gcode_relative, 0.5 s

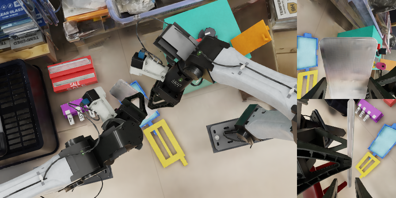R 126 -10 297, -27 61 -74, 63 -47 -62, 30. L 136 43 277, 62 -48 -62, 26 -61 75, 66. Camera -8 36 1157, 16 -4 -99, -23 -97 0

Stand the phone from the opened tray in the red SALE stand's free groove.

T1 G91 G1 X-4.2 Y9.0 Z-11.5 A0.1 B0.0 C-0.4 S30.2
T2 G91 G1 X-0.1 Y0.6 Z-1.4 A0.6 B0.1 C-0.2 S24.3
